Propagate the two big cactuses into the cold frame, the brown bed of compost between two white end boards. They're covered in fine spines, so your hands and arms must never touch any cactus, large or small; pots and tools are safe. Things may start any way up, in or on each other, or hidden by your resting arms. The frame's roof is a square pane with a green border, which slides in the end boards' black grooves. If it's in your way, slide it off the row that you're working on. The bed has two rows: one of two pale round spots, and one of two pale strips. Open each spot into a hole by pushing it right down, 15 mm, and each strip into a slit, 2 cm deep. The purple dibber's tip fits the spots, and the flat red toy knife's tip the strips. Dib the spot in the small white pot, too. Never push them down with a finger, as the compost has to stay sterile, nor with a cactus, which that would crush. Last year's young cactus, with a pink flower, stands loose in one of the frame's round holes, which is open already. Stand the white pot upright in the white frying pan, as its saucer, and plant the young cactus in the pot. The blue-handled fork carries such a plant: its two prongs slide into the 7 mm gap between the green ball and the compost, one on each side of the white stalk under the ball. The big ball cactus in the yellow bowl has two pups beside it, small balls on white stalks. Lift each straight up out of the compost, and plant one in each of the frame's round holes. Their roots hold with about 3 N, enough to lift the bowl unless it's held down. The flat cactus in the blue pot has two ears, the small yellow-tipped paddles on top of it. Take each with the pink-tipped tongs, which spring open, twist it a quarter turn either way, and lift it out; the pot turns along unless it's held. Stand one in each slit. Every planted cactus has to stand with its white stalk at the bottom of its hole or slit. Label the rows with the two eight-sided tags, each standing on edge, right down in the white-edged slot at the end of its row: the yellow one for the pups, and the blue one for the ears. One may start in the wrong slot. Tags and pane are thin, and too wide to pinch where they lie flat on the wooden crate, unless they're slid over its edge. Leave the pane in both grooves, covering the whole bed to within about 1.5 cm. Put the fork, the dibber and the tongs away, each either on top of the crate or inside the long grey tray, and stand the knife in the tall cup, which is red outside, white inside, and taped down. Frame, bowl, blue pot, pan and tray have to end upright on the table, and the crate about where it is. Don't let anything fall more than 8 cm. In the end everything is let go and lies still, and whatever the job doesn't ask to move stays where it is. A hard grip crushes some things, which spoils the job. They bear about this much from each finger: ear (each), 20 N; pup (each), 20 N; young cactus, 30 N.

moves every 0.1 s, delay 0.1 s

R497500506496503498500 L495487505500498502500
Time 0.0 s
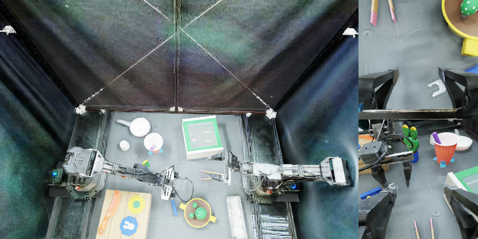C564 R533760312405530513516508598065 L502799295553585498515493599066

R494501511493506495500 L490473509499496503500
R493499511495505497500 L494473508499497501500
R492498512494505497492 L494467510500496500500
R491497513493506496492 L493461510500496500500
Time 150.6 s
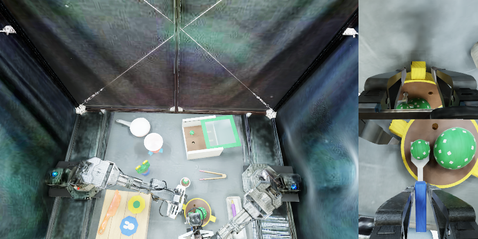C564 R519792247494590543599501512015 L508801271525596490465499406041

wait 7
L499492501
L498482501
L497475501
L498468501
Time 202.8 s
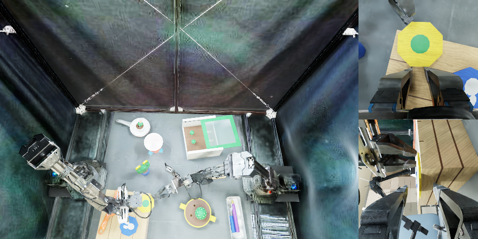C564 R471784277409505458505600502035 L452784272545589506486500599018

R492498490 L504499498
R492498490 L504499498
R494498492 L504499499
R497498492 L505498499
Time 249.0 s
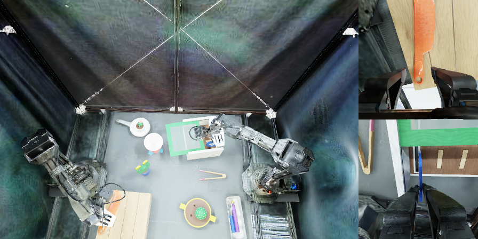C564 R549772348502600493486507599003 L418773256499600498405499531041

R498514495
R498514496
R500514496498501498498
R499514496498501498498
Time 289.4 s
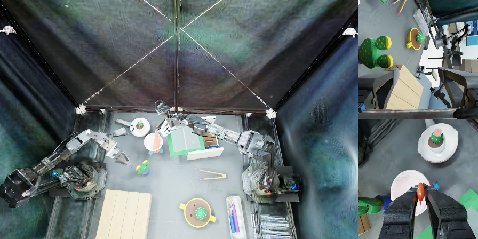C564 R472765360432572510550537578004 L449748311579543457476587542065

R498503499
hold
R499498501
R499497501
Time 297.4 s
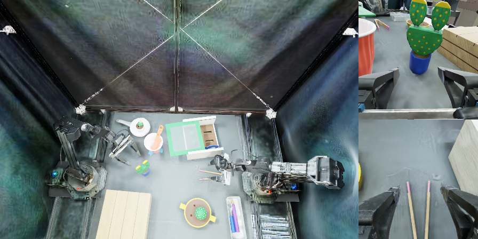C564 R540787311422562503506502600057 L445792327575522437561513578065

R519526496499499493500 L505505494503503496500
R517524497498499494500 L505503494503503496500
R516523496499499494500 L505502493503502496500
R516522497499499494500 L505502493503502496500
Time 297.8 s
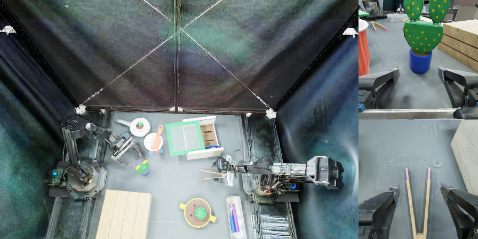C564 R544792311424565503505500600057 L447795325574521436564506577065

R514520495499499494500 L504501493502502497500
R514519495499499494500 L503500494501502498500
R514519495499499494500 L502500494501502498500
R514519496499499494500 L503500494502502497500
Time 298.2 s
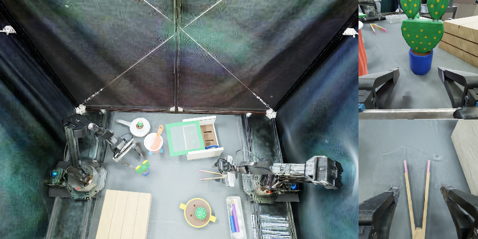C564 R547794311425566504505499600057 L449796324574521436565502576065

R514520495499499494500 L503500494502502497500
R512517495498499495500 L501498494
R509513496498499496500 L500497496
R508512496498499496500 L500497497
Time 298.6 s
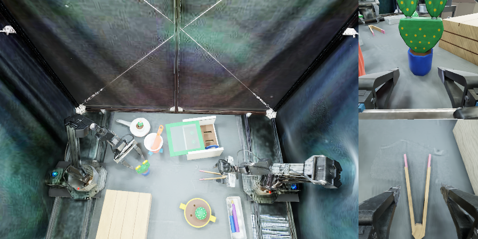C564 R548797311426568504504498600057 L450797323574520435566500575065

R509512496497500496500 L499496497
R509512496497500496500 L499497497
R509512496498500496500 L499497497
R505508496 L499497498
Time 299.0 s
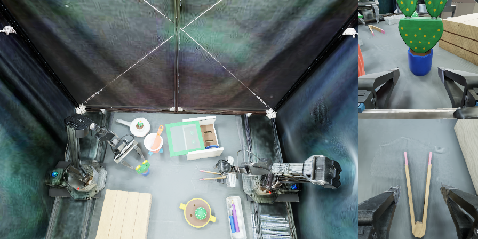C564 R549798311427569503503499600057 L450797323573520435566500575065

R503505497 L500497498
R503503497 L500498499
R501502498
hold
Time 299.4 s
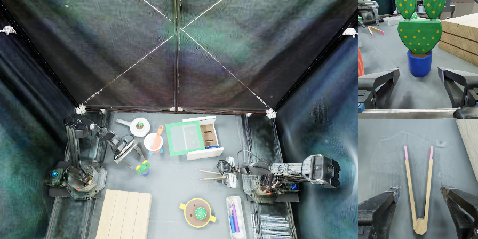C564 R550799310429570503504500600057 L450796323573520435567499574065

hold
hold
hold
hold
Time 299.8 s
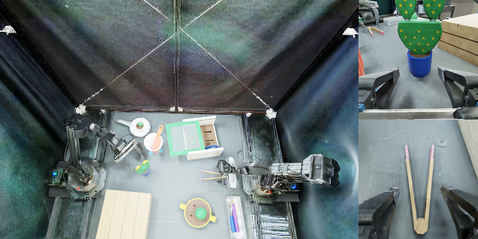C564 R550800310429570503503500600057 L450796323573520435567499574065

R498504501
R497507500
R496507500
R497506500
R497505500
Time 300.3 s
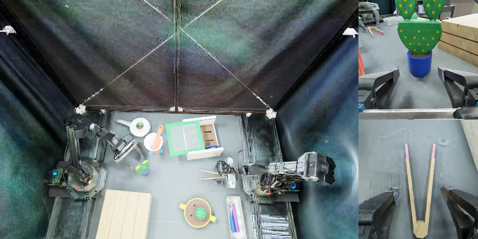C564 R550802310429571502503499600057 L450796323573520435567499574065

R496505500
R496506499
R496506500
R496503500
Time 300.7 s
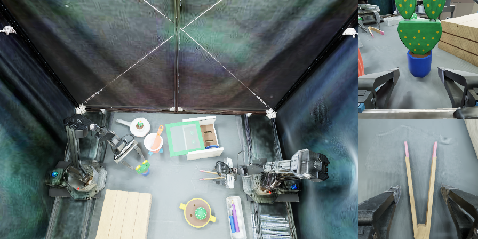C564 R549804310430571502503499600057 L450796323573520435567499574065

R498500500
R498499501
R498499500
R498499501
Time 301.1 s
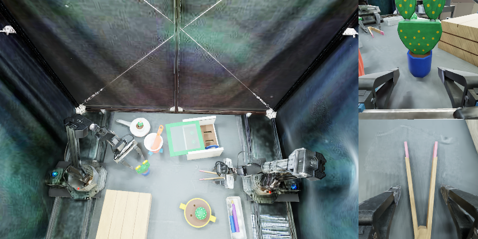C564 R548805310429571502503500600057 L450796323573520435567499574065

R498499500
R498499501
R498499501
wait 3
R500499500499500501470
R500499500499500501470
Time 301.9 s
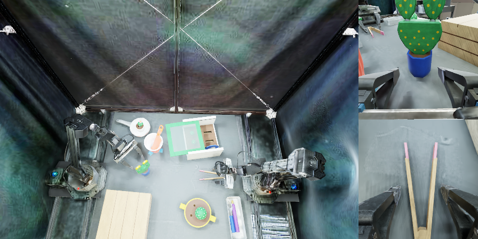C564 R548805310429570502503500600051 L450796323573520435567499574065

R500499501499501500481
R501501501500501500495
hold
hold
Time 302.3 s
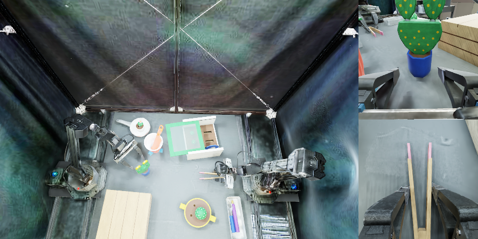C564 R548805310429570502503500600031 L450796323573520435567499574065

hold
R502501499500500500507
hold
R502501499
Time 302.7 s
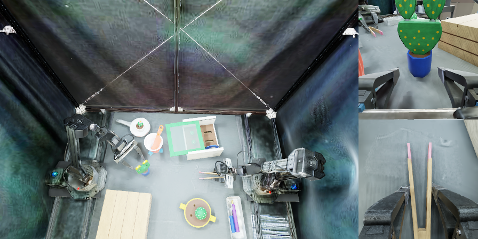C564 R548805310428570502503500600031 L450796323573520435567499574065

hold
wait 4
R494487499500498501500
R489473497501496502500
R472460494503491506500
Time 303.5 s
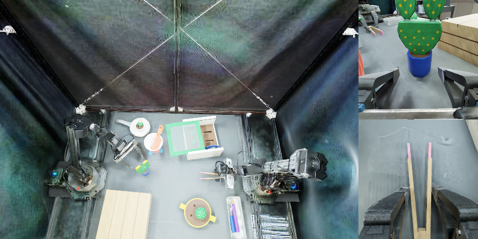C564 R548803309429570501503502600031 L450796323573520435567499574065

R458454491505487508500
R450452493505484509500
R447451497505484509500
R447452507505484508500
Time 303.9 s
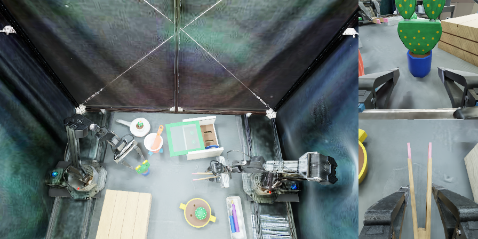C564 R535789307424564492490499599031 L450796323573520435567499574065

R448454515504485506500
R449454524503486503500
R451456529503485501500
R457464531504487499500
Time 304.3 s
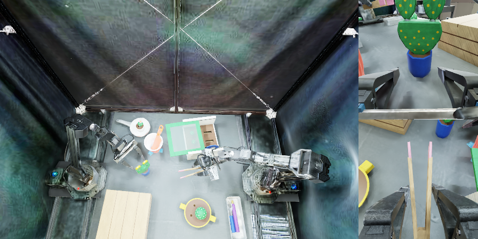C564 R517774310423560479471496596031 L450796323573520435567499574065

R463471530504489498500
R466475529503490497500
R476480521502494499500
R476485524503495499500
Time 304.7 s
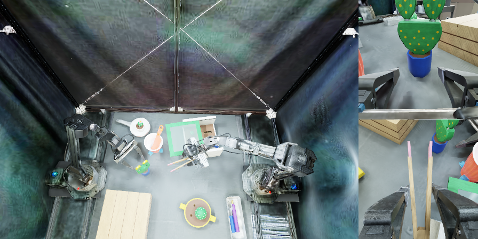C564 R505767319430564469457496590031 L450796323573520435567499574065

R472489528503494498500
R468491534503493496500
R477490527502496498500
R475492522502495499500
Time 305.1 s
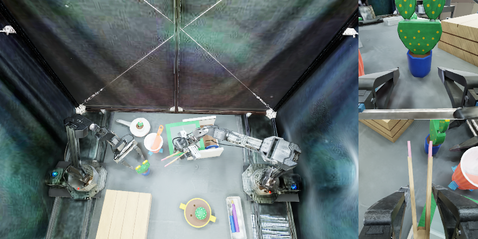C564 R497767326437569464448497585031 L450796323573520435567499574065

R471495520502494499500
R470495520502495498500
R474494518502496499500
R480490514502498501500
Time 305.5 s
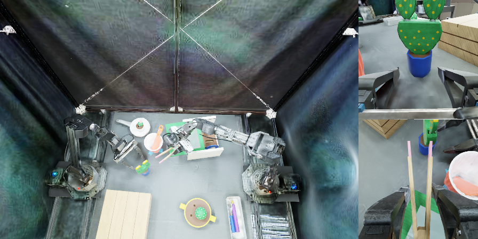C564 R489769332444572460441500581031 L450796323573520435567499574065

R483490508502498501500
R484489506502498501500
R484489503502498501500
R485489500
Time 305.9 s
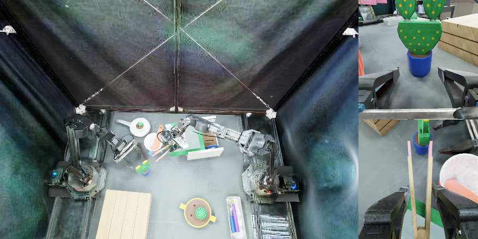C564 R485771335448575458438501579031 L450796323573520435567499574065

R486488499502499502500
R486488499501499502500
R486488500501499502500
R487487499502498503500
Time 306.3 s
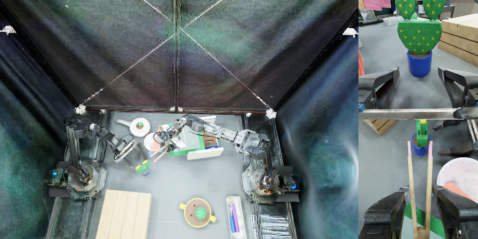C564 R482773335451576457436502577031 L450796323573520435567499574065

R490486498501499503500
R492484499501500503500
R493482500501501504500
R494484500501501504500
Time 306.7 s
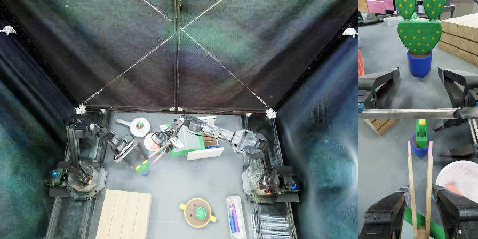C564 R480773334452576456435503576031 L450796323573520435567499574065

R494484501501501504500
R494484500501501504500
R494485499501501504500
R496487499
R498489500
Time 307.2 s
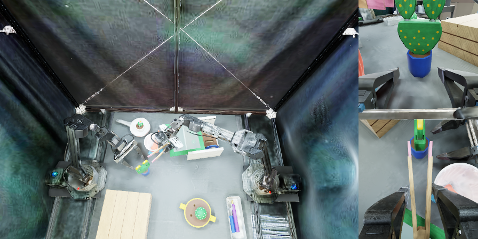C564 R479772334451576457435501576031 L450796323573520435567499574065

R499493501
R500496500
R500498500
hold
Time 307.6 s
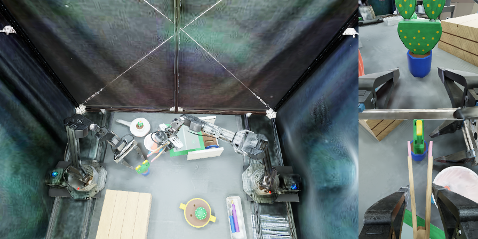C564 R479769334449575457436500576031 L450796323573520435567499574065

hold
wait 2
L505502495
L509503490
L508503490
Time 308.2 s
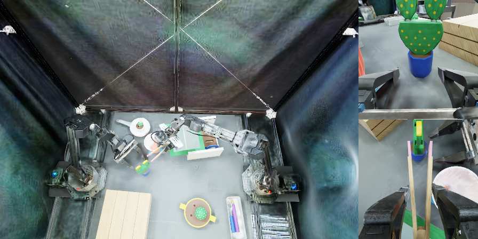C564 R479769334449575458436500577031 L451796322574520435566499575065

L508503490
L508504491
L508504491
L505503493
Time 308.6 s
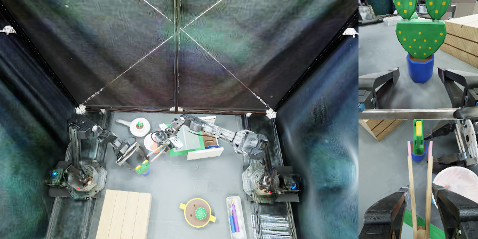C564 R479769334449575458436500577031 L454797319573520435566499575065

L504503494
L504503493
L506503492
L506503492
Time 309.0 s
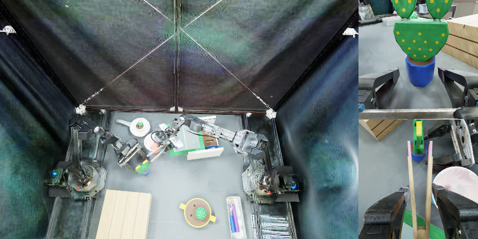C564 R479769334449575458436500577031 L456798317573520435566499575065

L504503493
L502502496
L500502497
L500501498
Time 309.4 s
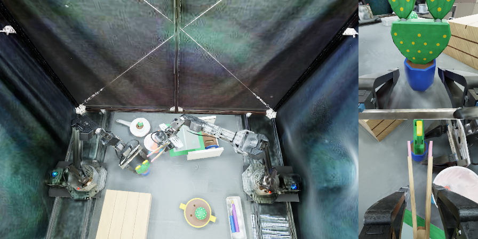C564 R479769334449575457436500577031 L457798316573520435566499575065

L500502499
L500502498
hold
hold
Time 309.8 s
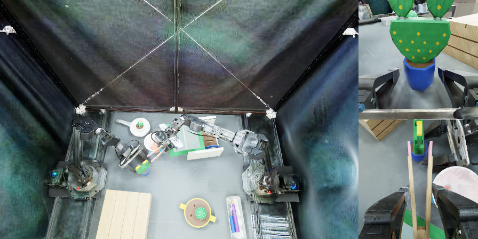C564 R479769334449575457436500577031 L457799316573520435567499575065

hold
hold
L500499500500499500475
L500499501500499500475
L499500500500500500486
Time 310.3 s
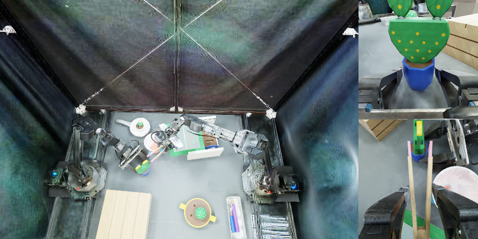C564 R479769334449575457436500577031 L457799315573520435566499575053

L500499501500500500489
L500499500500500500489
L500500501500500500489
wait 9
R499502500501499500500
R498505500
R493504495
R489504492
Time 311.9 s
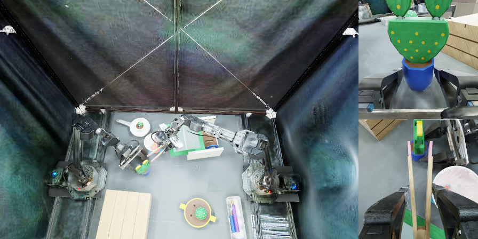C564 R479769334449575458436499576031 L457799315573520435567499575052

R487505488
R487504488
R489504490
R492503494
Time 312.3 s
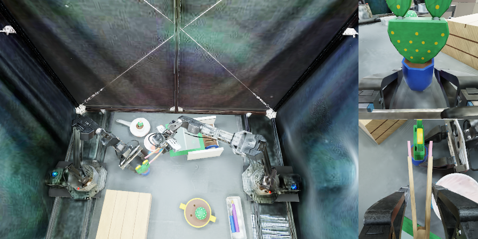C564 R476769332449575458435499576031 L457799315573520435567499575052

R492504495
R492504495
R490503492
R490504491
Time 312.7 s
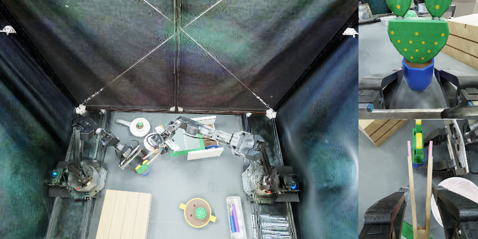C564 R474770331449575458435499576031 L457799315573520435567499575052

R493504493
R495503495
R496503497
R497503498
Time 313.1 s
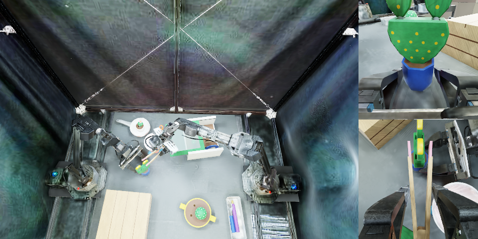C564 R472770329449575458435499576031 L457799315573520435567499575052

R497504498
R497503498
R497503498
R498501498
R499501498
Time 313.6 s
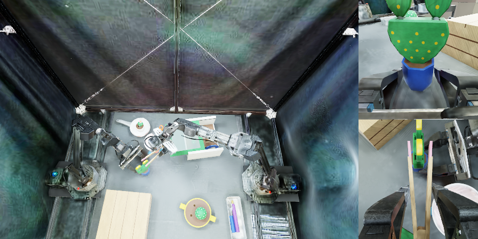C564 R472770329449575458435499576030 L457799315573520435567499575052

hold
hold
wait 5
R500500500500500500490
hold
